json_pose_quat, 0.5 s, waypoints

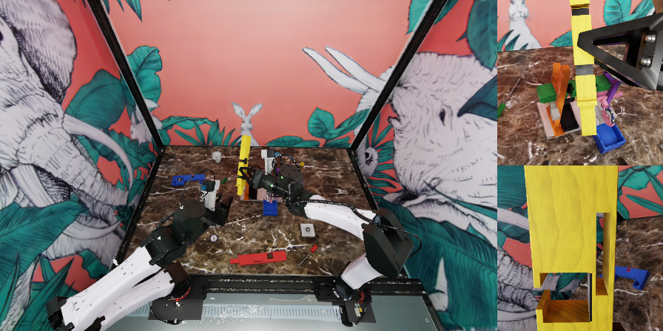R 342 65 283, 56 82 -8, 59 -46 -66, 36. L 225 130 275, 82 -47 -32, -42 -88 20, 40. Camera -129 56 874, 64 -1 -77, 1 -100 1
{"right": {"position": [0.342, 0.065, 0.283], "rotation": [0.510, -0.729, -0.089, -0.447], "gripper": 0.036}, "left": {"position": [0.225, 0.130, 0.275], "rotation": [0.210, 0.804, -0.122, 0.543], "gripper": 0.040}}

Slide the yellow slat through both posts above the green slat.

{"right": {"position": [0.347, 0.067, 0.305], "rotation": [0.525, -0.706, -0.087, -0.466], "gripper": 0.022}, "left": {"position": [0.225, 0.131, 0.275], "rotation": [0.209, 0.804, -0.123, 0.543], "gripper": 0.042}}
